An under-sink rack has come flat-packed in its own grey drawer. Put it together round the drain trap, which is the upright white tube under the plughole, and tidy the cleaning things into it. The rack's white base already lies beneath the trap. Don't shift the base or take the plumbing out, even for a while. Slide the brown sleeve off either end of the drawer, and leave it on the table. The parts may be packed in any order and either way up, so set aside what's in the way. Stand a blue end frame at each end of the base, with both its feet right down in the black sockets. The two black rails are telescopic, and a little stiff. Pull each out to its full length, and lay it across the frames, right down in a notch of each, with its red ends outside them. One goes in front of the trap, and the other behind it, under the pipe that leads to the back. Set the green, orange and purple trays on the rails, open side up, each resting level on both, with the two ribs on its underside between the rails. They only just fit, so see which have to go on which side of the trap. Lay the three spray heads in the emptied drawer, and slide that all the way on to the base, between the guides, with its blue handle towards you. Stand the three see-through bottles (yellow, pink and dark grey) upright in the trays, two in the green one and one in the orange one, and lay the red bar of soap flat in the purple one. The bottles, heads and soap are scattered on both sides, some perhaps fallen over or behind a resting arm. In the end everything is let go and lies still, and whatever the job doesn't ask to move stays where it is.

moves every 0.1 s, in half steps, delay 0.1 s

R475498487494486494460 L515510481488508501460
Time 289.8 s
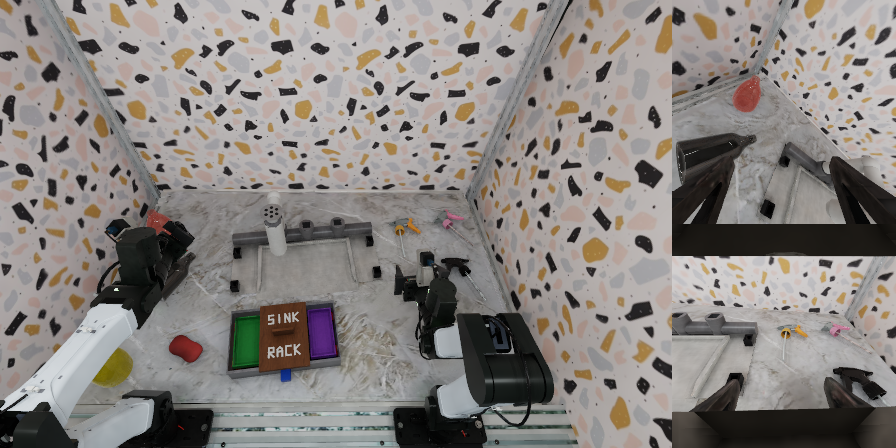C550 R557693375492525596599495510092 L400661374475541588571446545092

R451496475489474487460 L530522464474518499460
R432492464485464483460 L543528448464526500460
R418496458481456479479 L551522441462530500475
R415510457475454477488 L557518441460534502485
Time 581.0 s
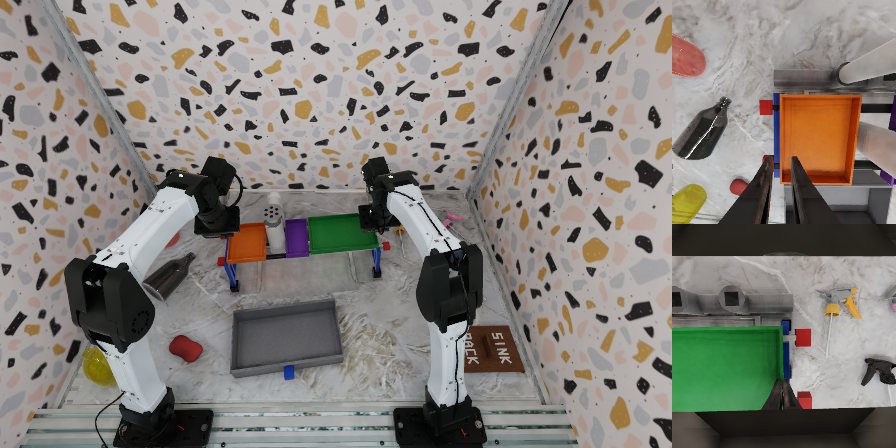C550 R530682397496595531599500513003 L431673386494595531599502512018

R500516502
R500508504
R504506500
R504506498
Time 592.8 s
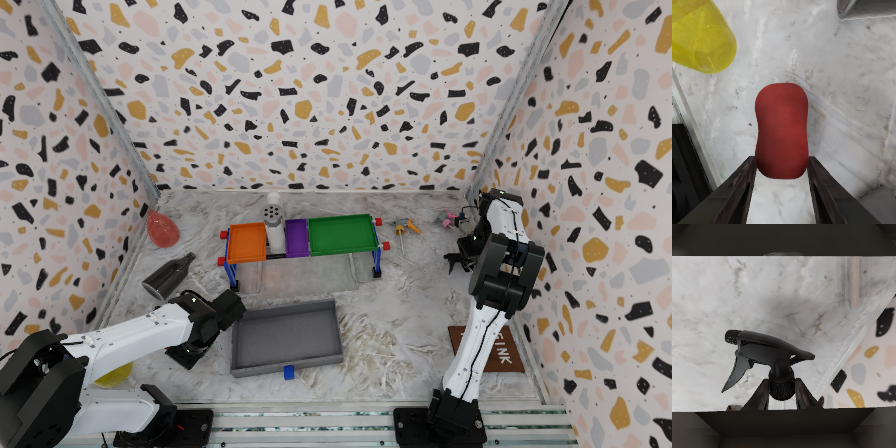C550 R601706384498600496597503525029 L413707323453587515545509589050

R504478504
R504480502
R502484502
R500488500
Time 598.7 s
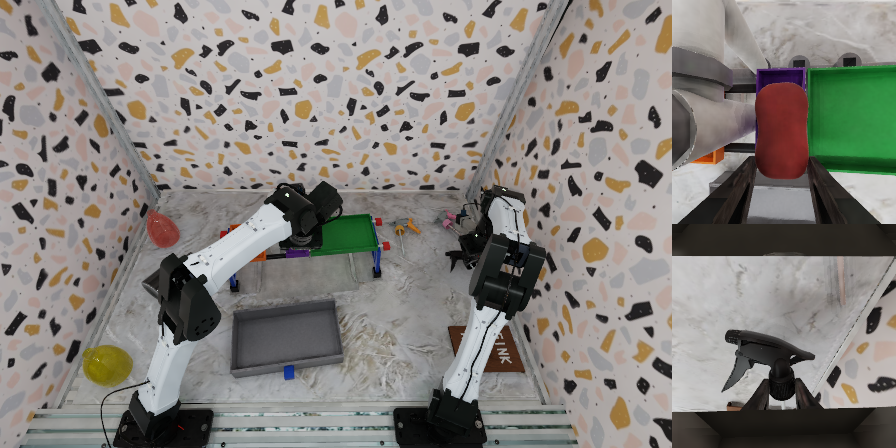C550 R602703385500600498597501525029 L479674382486588545599510512050

L502496500
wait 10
L494506500500502500490
L488512501500504500490
L484518503500506500490
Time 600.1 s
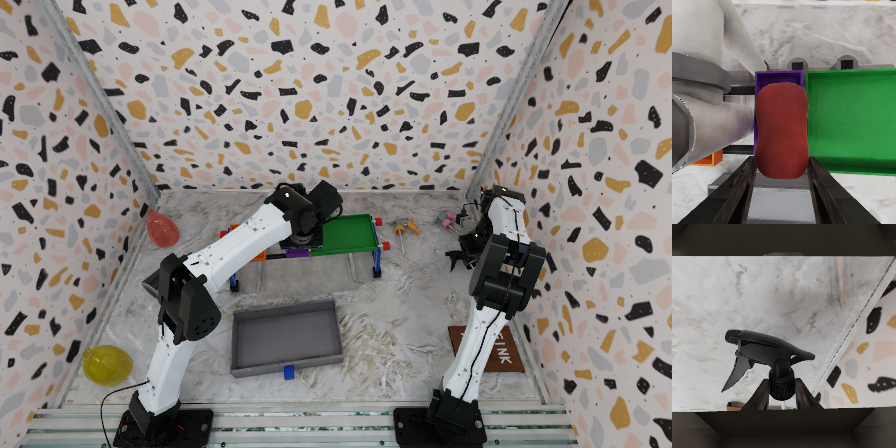C550 R602703385500600498597501525029 L479675383486588545599509511050

L486506501
L490482505506502494490
L492482504506502494490
L492490500506502496490
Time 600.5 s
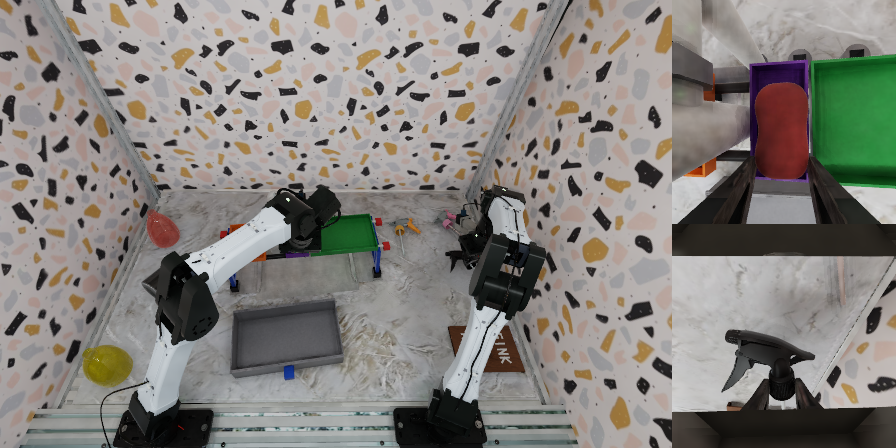C550 R602703385500600498597501525029 L478679383486589544599511509050

L492492498
L494494498
L494500498
L494500498
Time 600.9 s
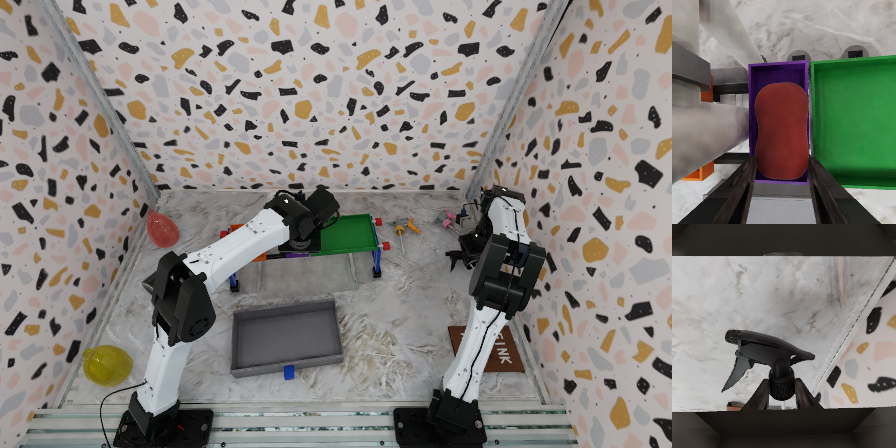C550 R602703385500600498597501525029 L478680383487588545599510509050

L494500498
L492500498
L492500496500500500514
L490498497500500500511
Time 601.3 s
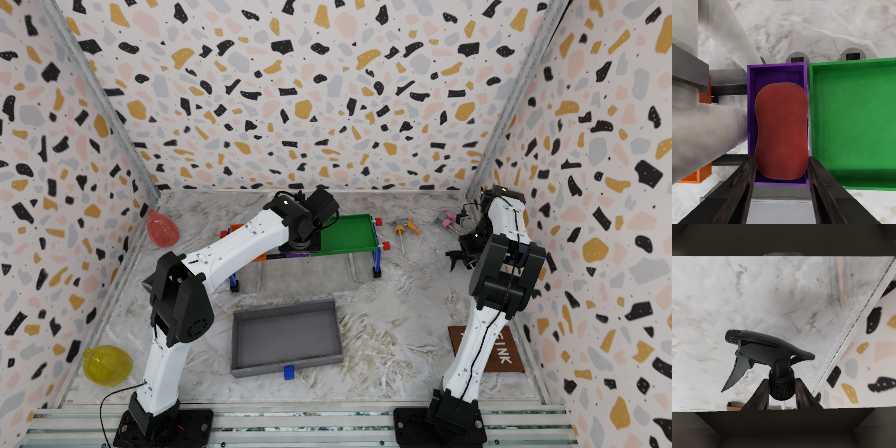C550 R602703385500600498597501525029 L478680383488588546599508509050

L492500496498500502509
L492500496
L494500496
L494500496
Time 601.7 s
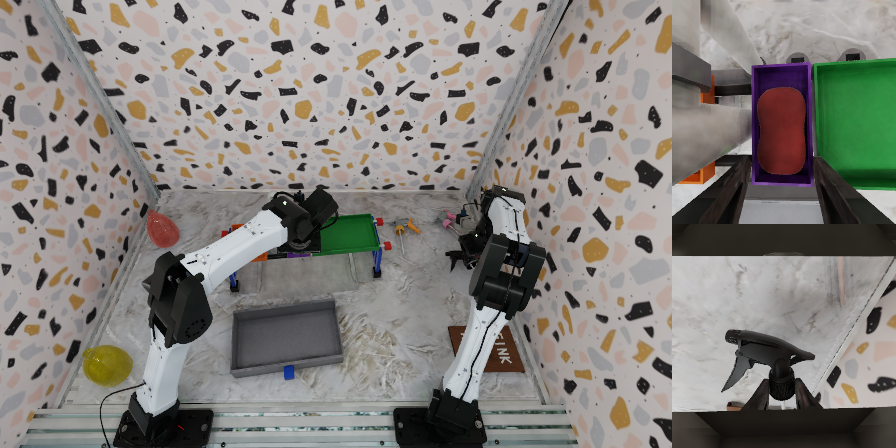C550 R602703385500600498597501525029 L478680383489588547599508509061

L494500496
L496498496
L498500496
hold
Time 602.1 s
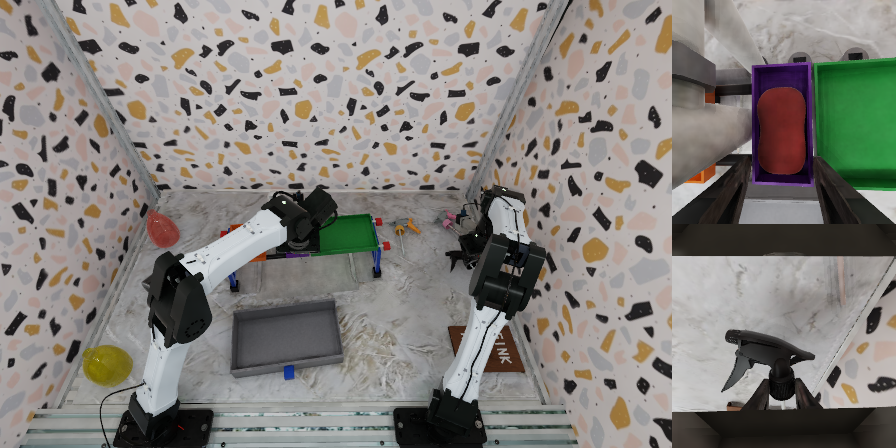C550 R602703385500600498597501525029 L477680383488588546599509509061

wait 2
R473492489500496500490 L499474482
R447484479500490500490 L500450468
R426470472502486500490 L502426456
R437454489510488497490 L504428468504498496500
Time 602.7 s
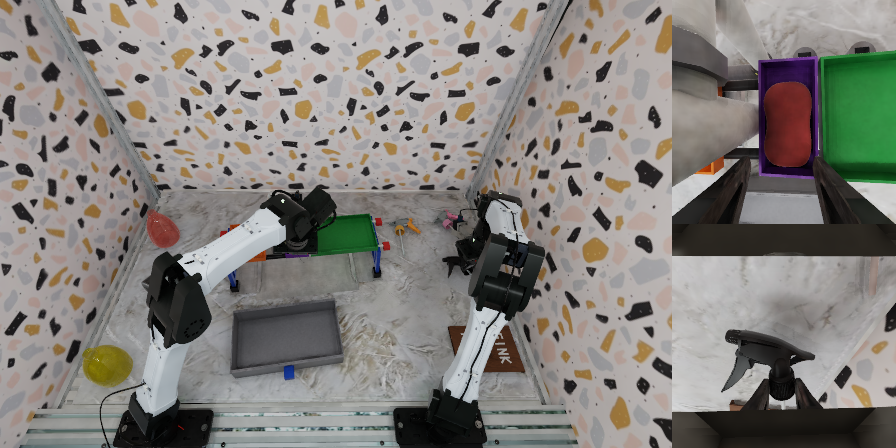C550 R598706380498600493596504527029 L476678381486589544599512509061

R438444497514488497490 L484438471504502494500
R439450491514488497490 L459454474498506496500
R427456480508486500490 L438462473494510496500
R439464485508490500490 L451474485494510496500
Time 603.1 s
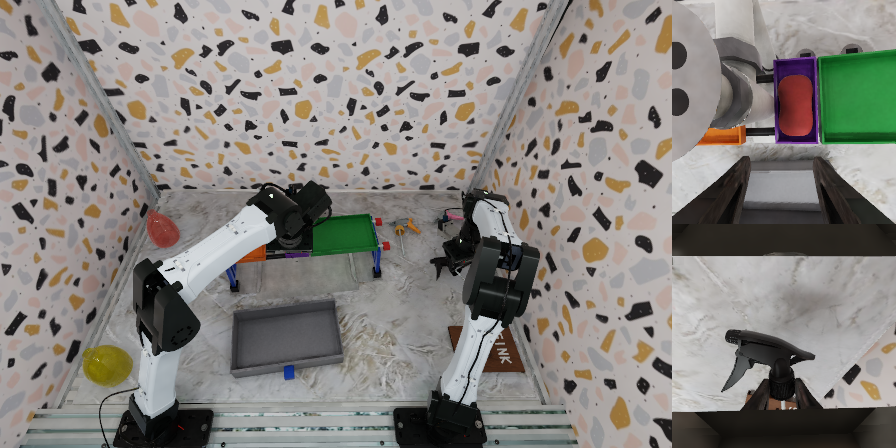C550 R588701377499600495594503535029 L472668375488589544599510507061

R435460488508488500490 L446488493494512496500
R435460482508490500490 L444500495492516498500
R425458476508488500490 L434508496490518499500
R437462483508490500490 L454498505496516496500
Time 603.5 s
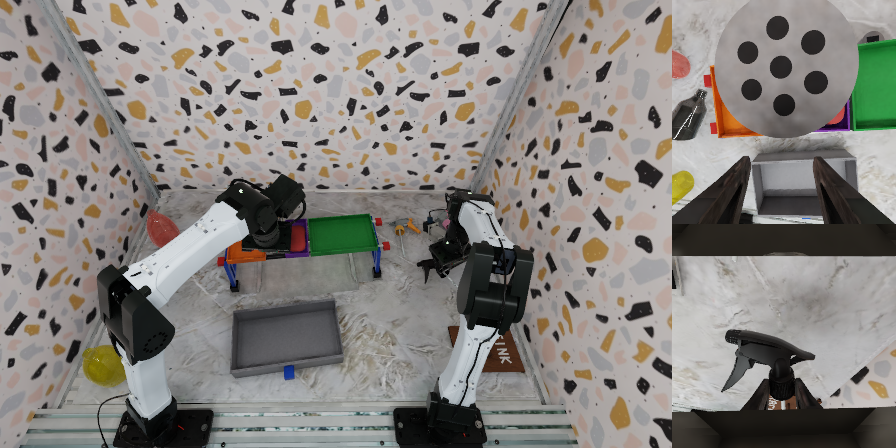C550 R577698374499600495591503542029 L460666372488592539599512502061

R437460481508490500490 L456494506498518492500
R435464478506490500490 L454496507498520492500
R424462468504488500490 L438502505494520494500
R437464475504490502490 L455498511498516494500
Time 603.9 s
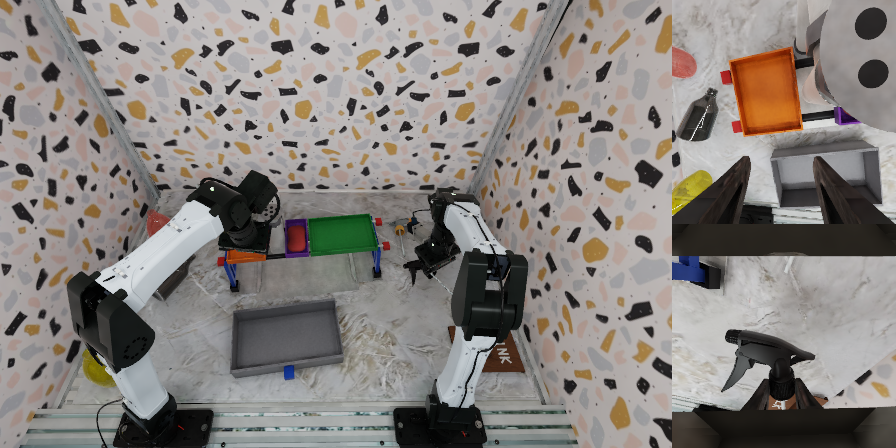C550 R567694371500600497587501549029 L448666371491594534599511496061

R438464473504492502490 L459502514498520494500
R436466471502492502490 L455510517496522494500
R426464464502490500490 L439516519494524494500
R436466471502490500490 L455510521496518494500
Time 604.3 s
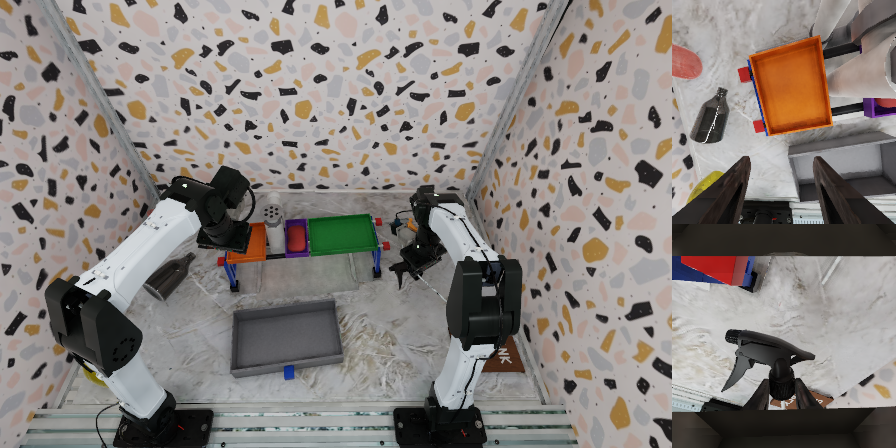C550 R556691368500600497583501555029 L437667371493595529599510490061

R438470469502490500490 L461512524498520494500
R436474467502492502490 L462518530498524494500
R426474464502490502490 L450528535494524494500
R438474469504492502490 L458528534496518496500
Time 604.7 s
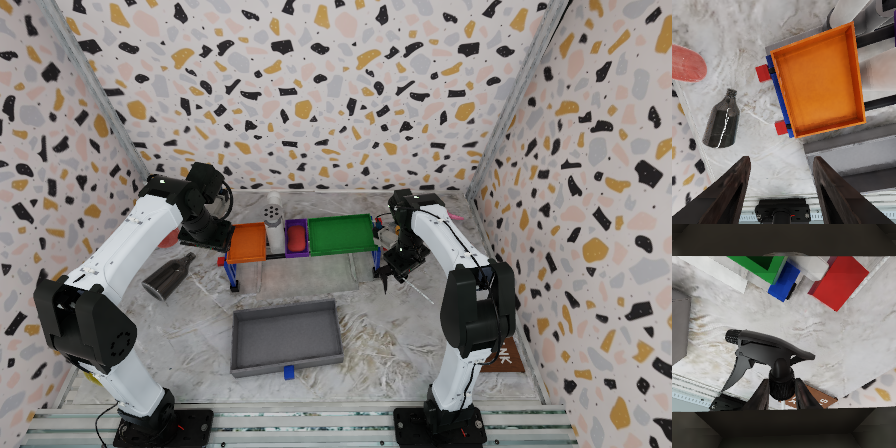C550 R545688364501600497579501562029 L427668373496597526598508483061

R438480469504492502490 L462540540494520496500
R434484470504492502490 L464548546492522496500
R424488466502490502490 L455554555492524494500
R436488473502490502490 L461542552496518496500
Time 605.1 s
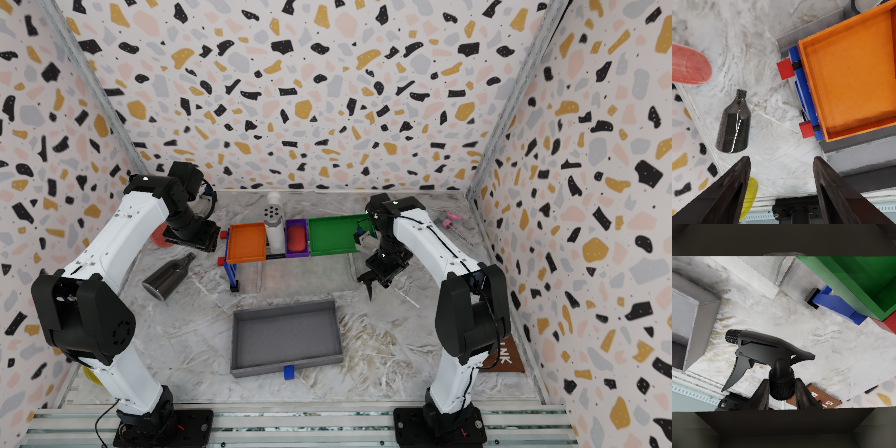C550 R534687359501600497574501567029 L417673375497598520597507476061

R438492473502492502490 L463536554498520496500
R436496473502492502490 L463534556498522494500
R424500470504490502490 L451542561496522494500
R437500477504492502490 L458540546496516494500
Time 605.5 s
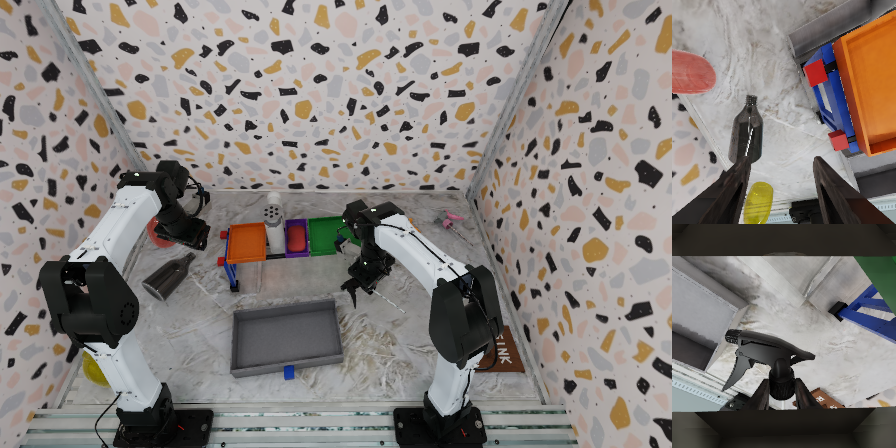C550 R523687354501600497569501573029 L408677381499599516595506469061

R435504480502492502490 L458546540492518494500
R431508482502492502490 L460544542492522494500
R419512480502490502490 L451550551490522495500
R429506488504492504490 L458548538490518495500
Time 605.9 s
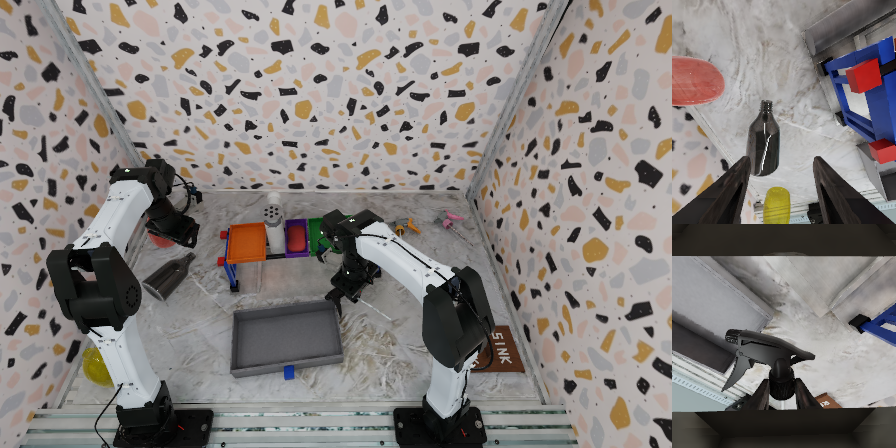C550 R513689349502600497563501578029 L399682386500599512593505463061

R427502490506492504490 L468560530492514494500
R423502490506492506490 L479566527494514494500
R409504485504490504490 L478576533496512494500
R425504488504490504490 L482570533498510494500
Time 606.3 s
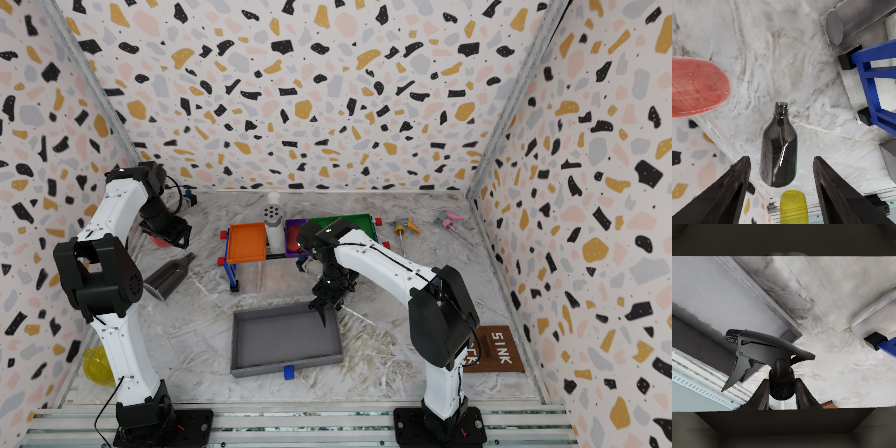C550 R503691345503600497557501582029 L392689389501600507590502457061

R427504486504490504490 L490550531500506494500
R427504484502490504490 L500528528504504496500
R419504484502490504490 L506516528506504496500
R429506484502490504490 L507518526506502496500
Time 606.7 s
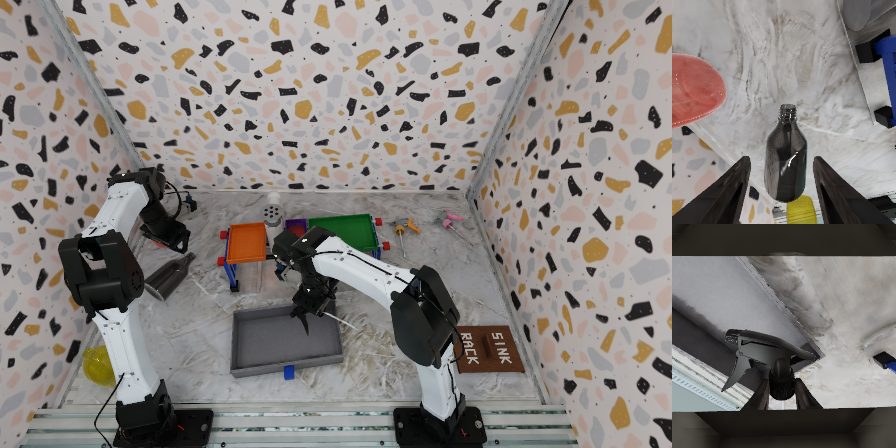C550 R491692342502600498551501586029 L390694390501600504589501455061

R445514483502492502490 L507518524504502496500
R459516488 L507518524504502496500
R460516496502498504490 L507518520
R460514500 L507514512
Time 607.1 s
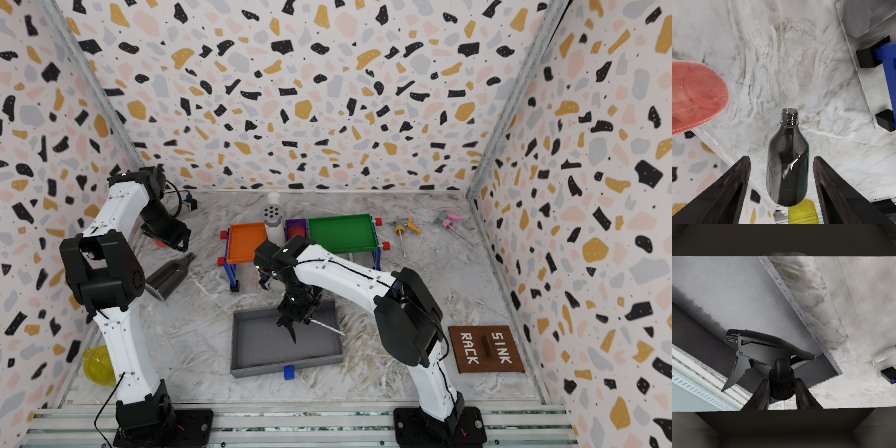C550 R484695338503600497547501588029 L390695392502600505589501454061

R462512502504498506490 L504508506
R466508502504498506490 L504502502
R468506500504498506490
R468508500
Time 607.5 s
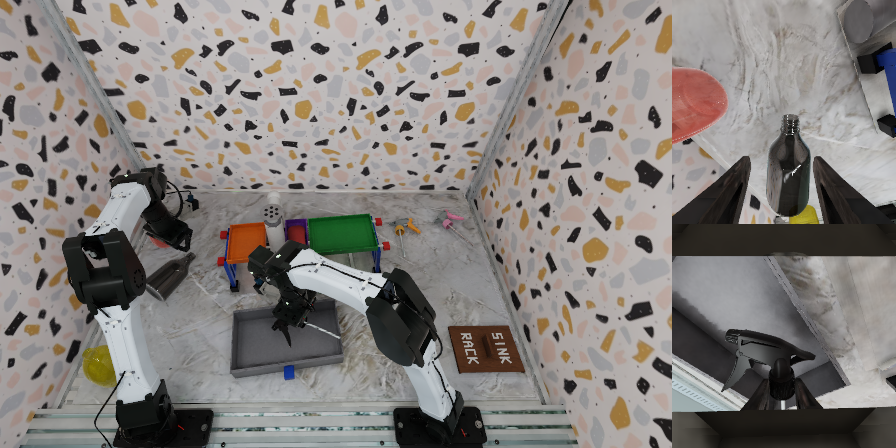C550 R481698337503600498545501589029 L390696393503600506589500454061

R468508502
R470508502502498504490
R474502503
R478498505
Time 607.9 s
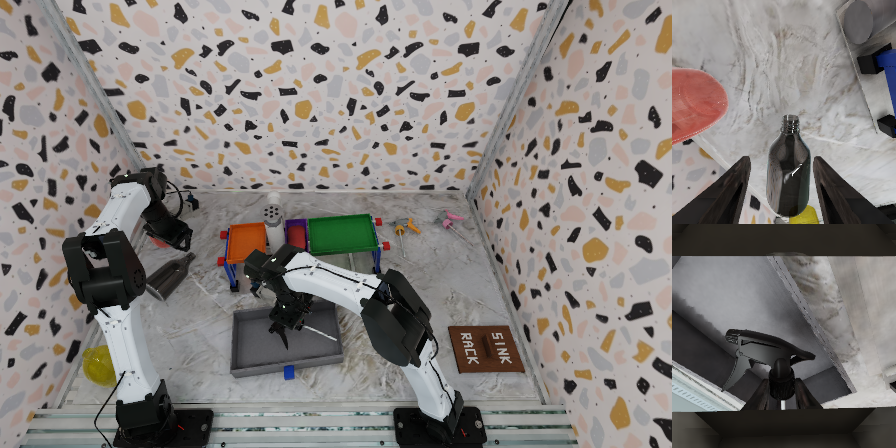C550 R479700337503600498545501589029 L390696393503600506589500454061

R482496505
R482496505
R482496505
R482496505
R486498503
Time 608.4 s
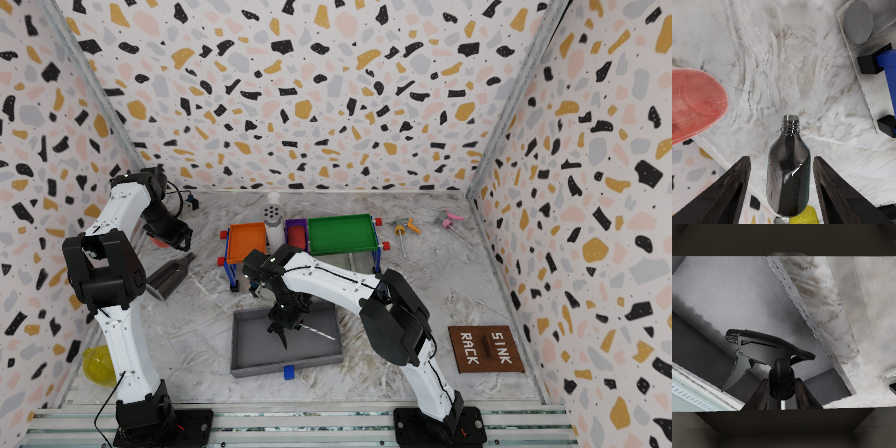C550 R478700337502600498545501590029 L390696393503600506589500454061

R490500501
R496500500
hold
hold
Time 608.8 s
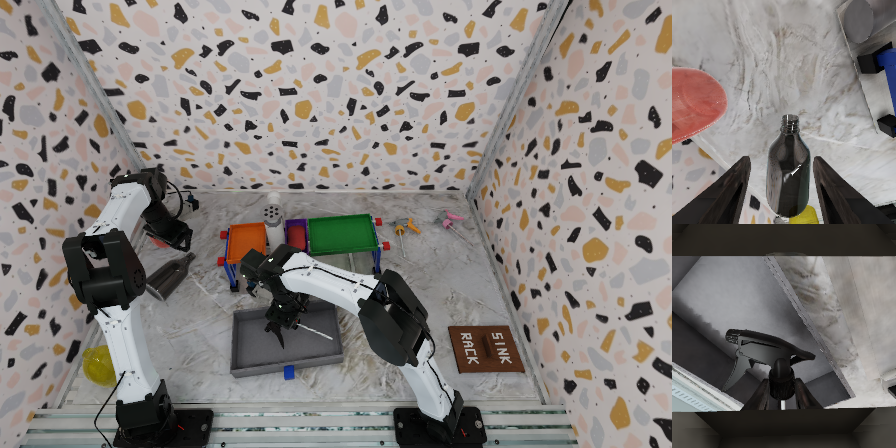C550 R477700337501600499544501590029 L390696393503600506589500454061

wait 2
R500526496 L495498490500482496500
R500552492 L493496480500466494500
R502570492 L493492474501454490500
R504574492 L487474479505446490500
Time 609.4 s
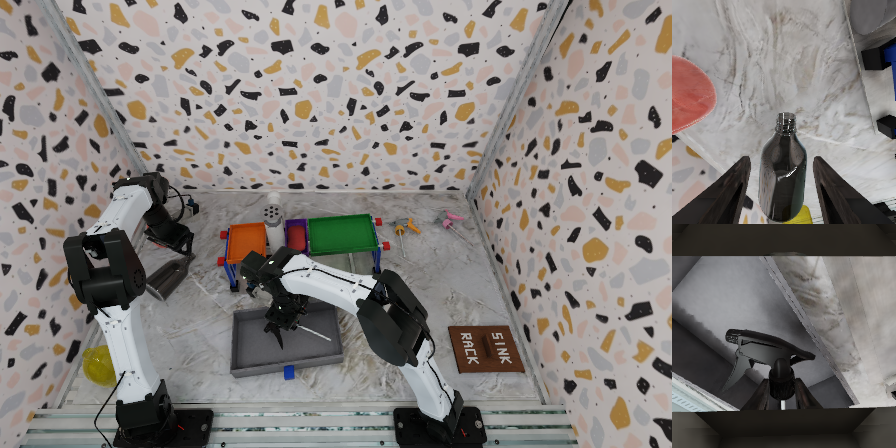C550 R477703337501600499544501590029 L391700390504600501592496460061

R500566498 L483458485512440491500
R500558500 L483452487514438493500
R500540498 L487458485512438491500
R502524498 L487464485512438491500
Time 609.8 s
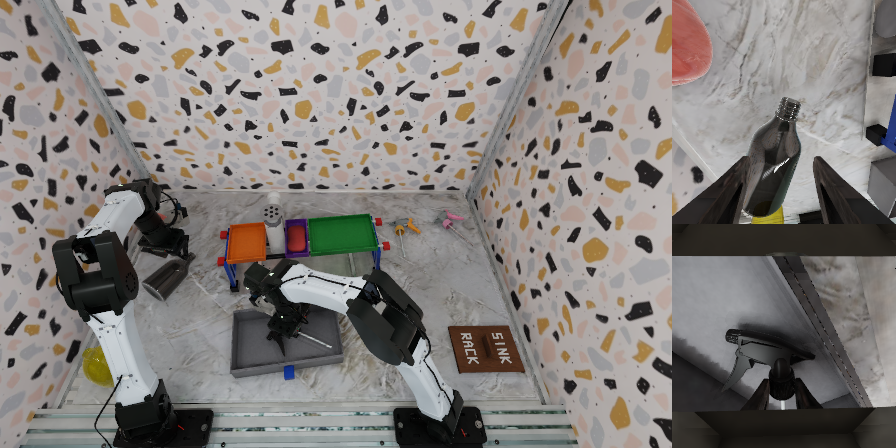C550 R477712336501600499544501590029 L389699385508600502599493485061

R504514496500500500514 L487466485510438491500
R508514494500500498514 L485466483510436491500
R512514491498500496513 L485464485512436491500
R514512491 L485466485512436491500
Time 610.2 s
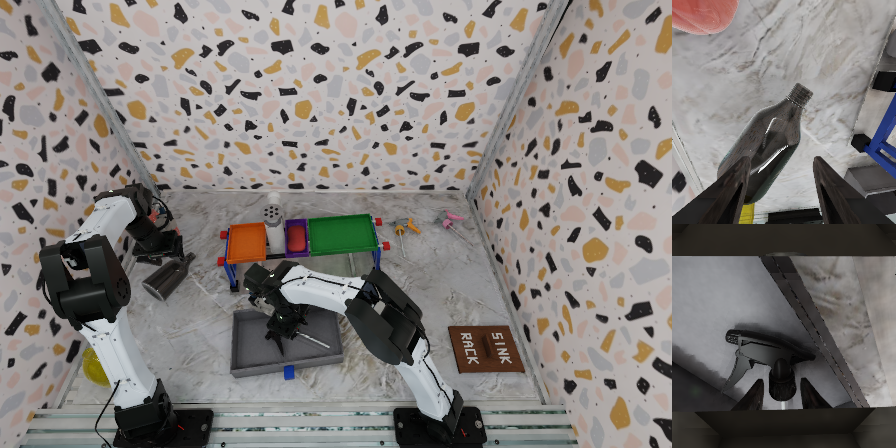C550 R475713337499600500545501590041 L388698380511599503599489513061

R512508493 L485466485510438491500
R508504496 L485466487510438491500
L485468485510438491500
L483468483510438491500
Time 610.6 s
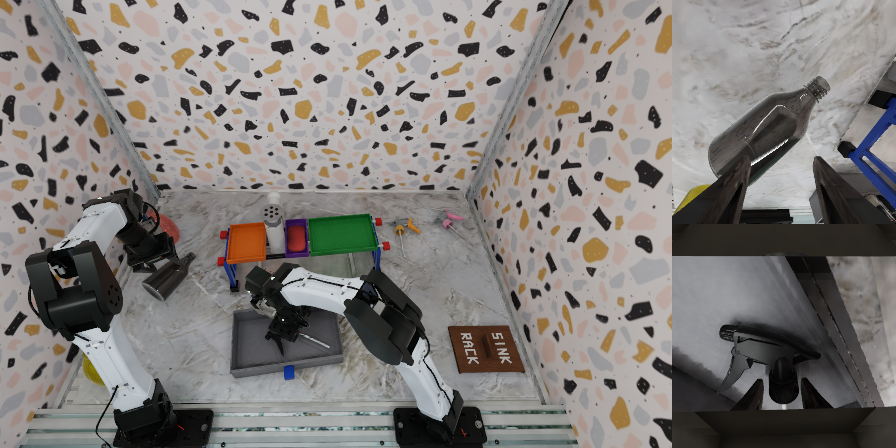C550 R477715336501600499544501590042 L386697375513599506590485540061

L483468483510438493500
L483468485510438493500
L483470485510438493500
L483470485508438492500
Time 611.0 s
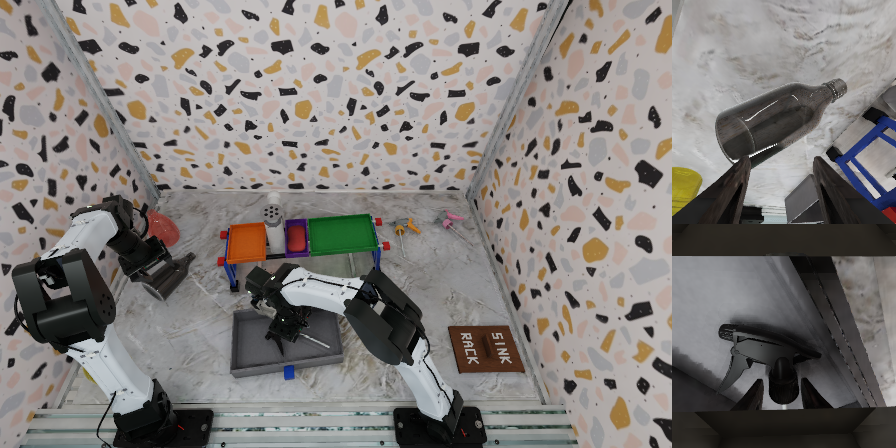C550 R477715336501600499544501590042 L385696370515598510575482564061

L481472485508438492500
L481472485508436492500
L483474485508438494500
L483472485508438494500
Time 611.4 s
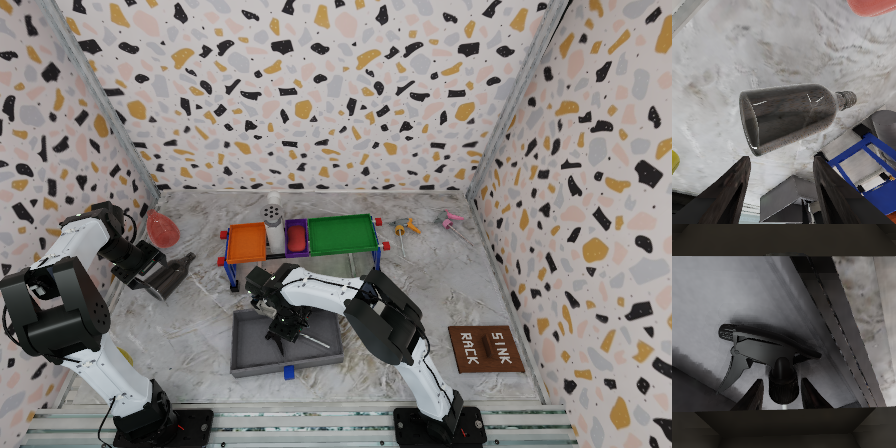C550 R477715336501600499544501590042 L383695366516598513553480583061

L481472487508438494500
L481474487508438494500
L479476487508436494500
L481478487506438494500
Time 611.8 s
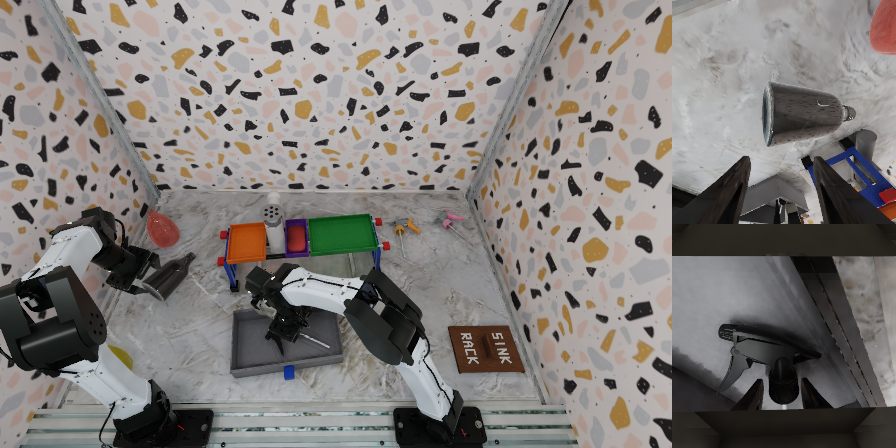C550 R477715336501600499544501590042 L382694362515597517527479594061

L479476485506438494500
L477476483506438492500
L473478477506436492500
L471478476506436494500
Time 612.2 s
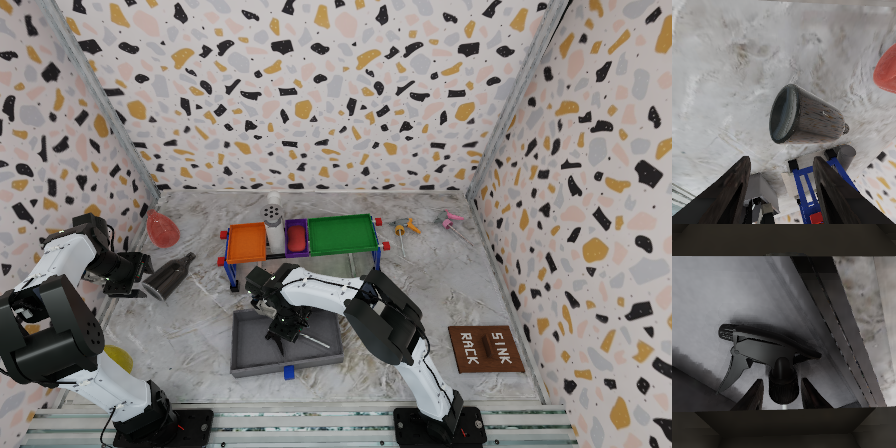C550 R477715336501600499544501590042 L380694358514597520499480598061

L469478476506438494500
L469478478506438494500
L467480480506438494500
L469482482504440494500
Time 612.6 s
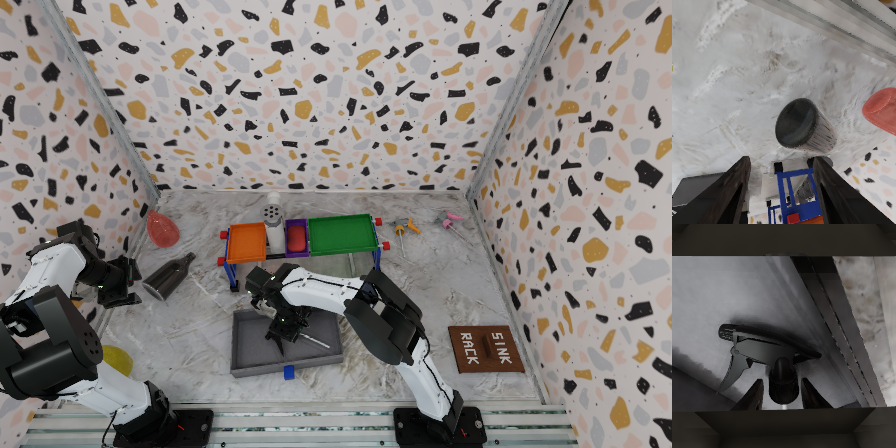C550 R477715336501600499544501590042 L377693354511596524470481593061

L471484486504440494500
L471486486504440494500
L473488487504438494500
L471488488504438494500
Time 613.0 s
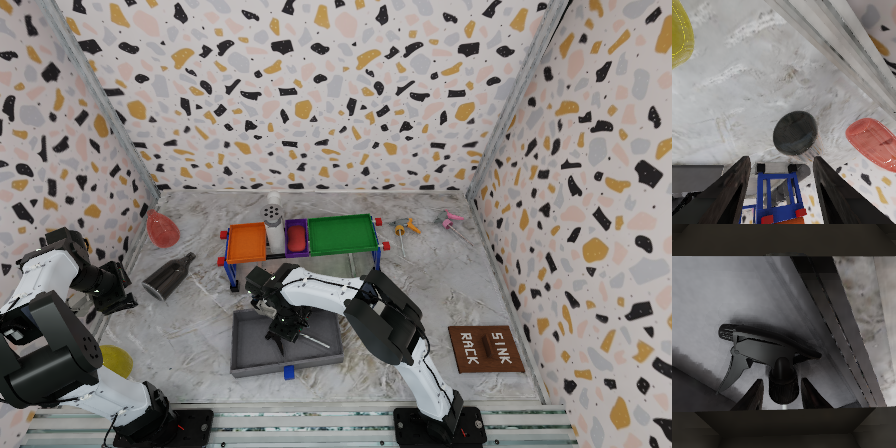C550 R477715336501600499544501590042 L374693351509596526445484582061

L476494493504450496500
L478500497504464500500
L480504499504474502500
L480504501504480504500
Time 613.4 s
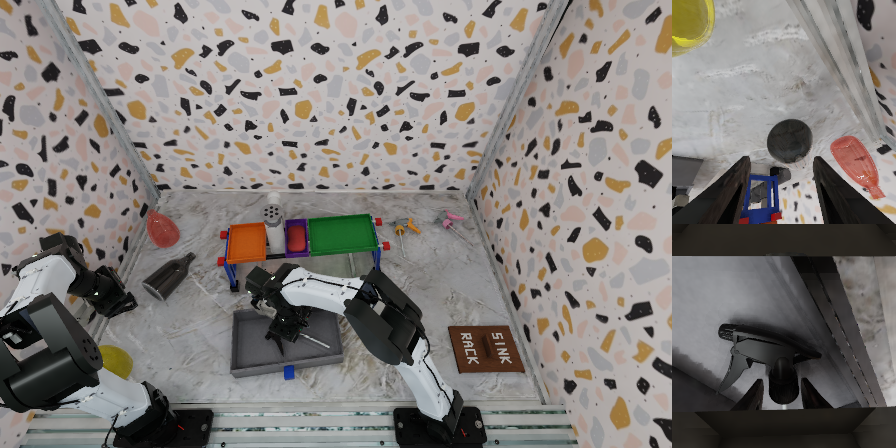C550 R477715336501600499544501590042 L372695349508596527429487569061

L480504501504484504500
L480506501504486504500
L480508501502486504500
L482504501502488504500
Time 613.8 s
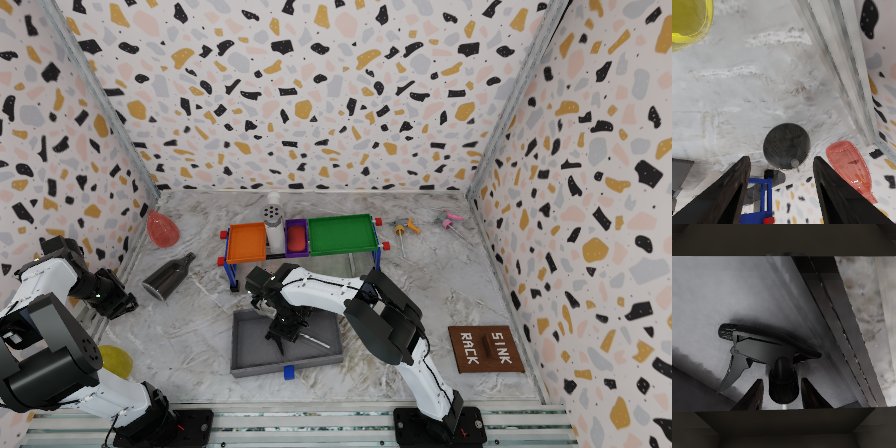C550 R477715336501600499544501590042 L371696349507596528425486565061

L484500501502490504500
L486500499500492504500
L488498497500494502500
L488498497500494502500
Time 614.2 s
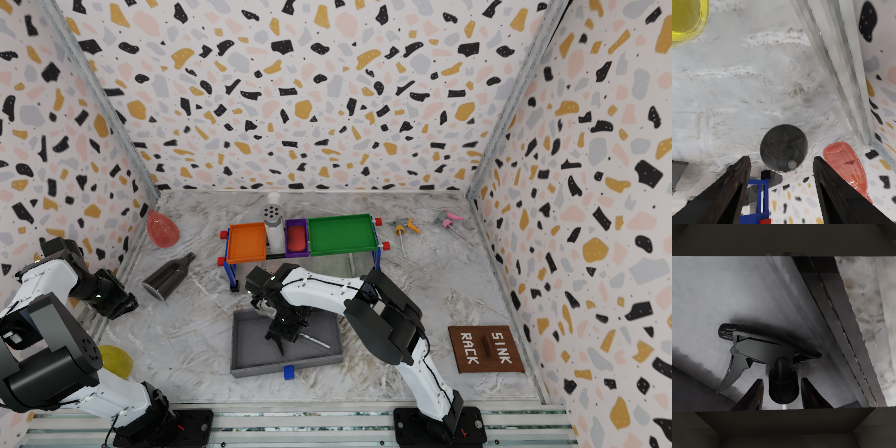C550 R477715336501600499544501590042 L370697350506595529424485563061

L490498497500494502500
L492498498
L494498500
L496500498
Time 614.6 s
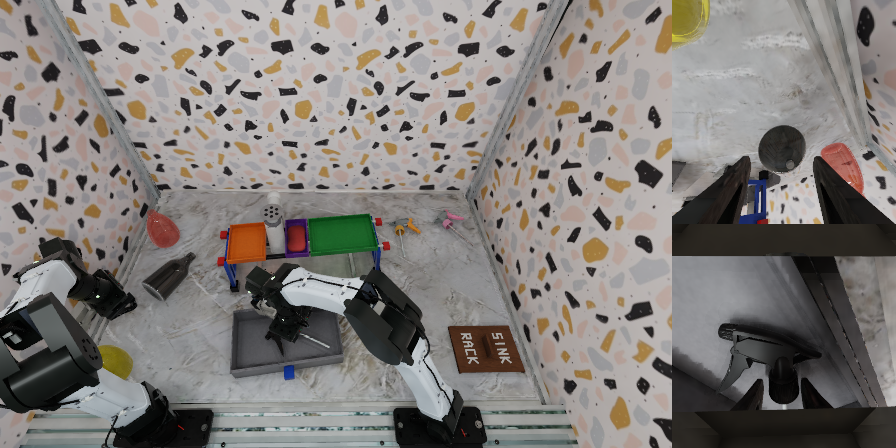C550 R477715336501600499544501590042 L370697350505595530423485561061

L496498498
hold
hold
hold
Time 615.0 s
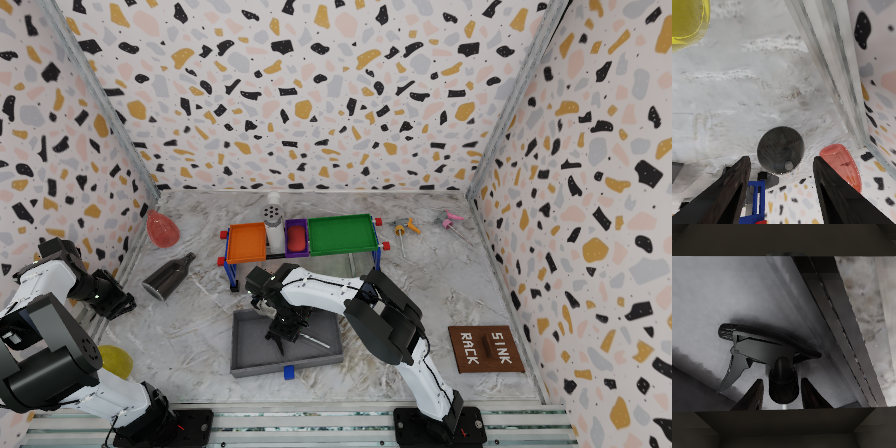C550 R477715336501600499544501590042 L369697350504595529422485561061

hold
R498468502 L504498506500510502500
R498438502 L509496510500522504500
R496410502 L513494513500530506500
R494420504 L513494513500528506500
R506420508 L515492517500532506500
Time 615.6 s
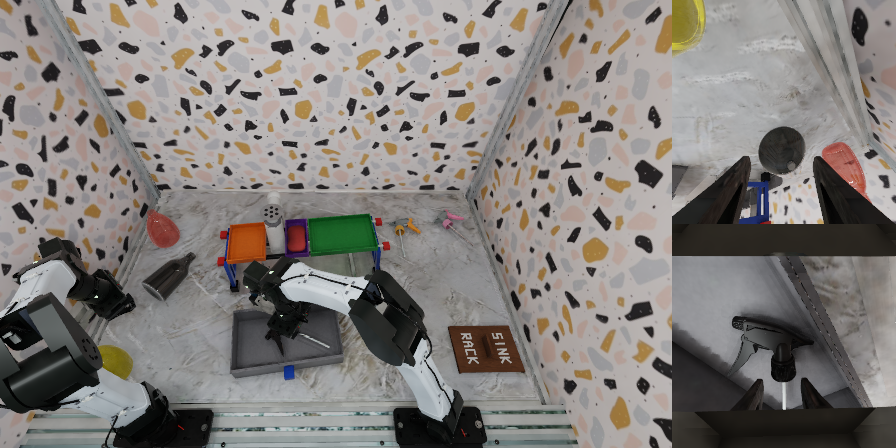C550 R477707336501600499544501590042 L369697350504596529426484565061

R521426509 L517490521500536506500
R525418517 L517490525500542508500
R519434515 L515494519500534506500
R538444530502508500500 L517496519500534506500
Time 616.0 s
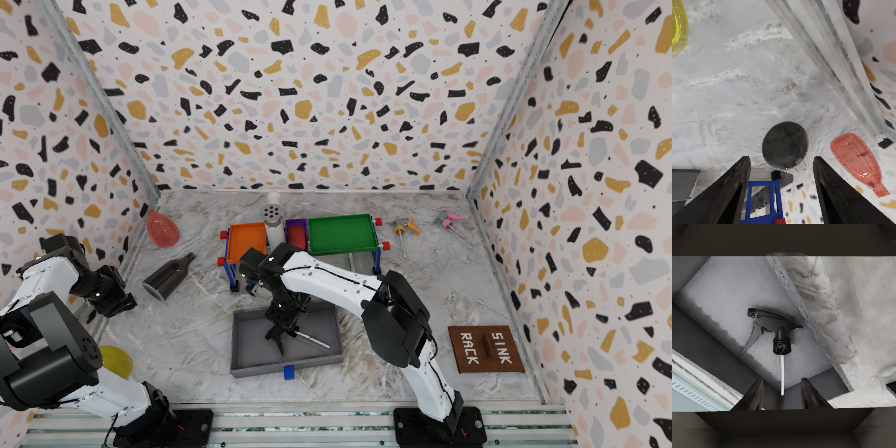C550 R477696337500600499544501590042 L371696352505596529436481574061

R554454539502518500500 L517494519500536506500
R565456551504524500500 L519492523500542506500
R550466541504520502500 L515494519500534504500
R550476543504518502500 L517494519500534504500
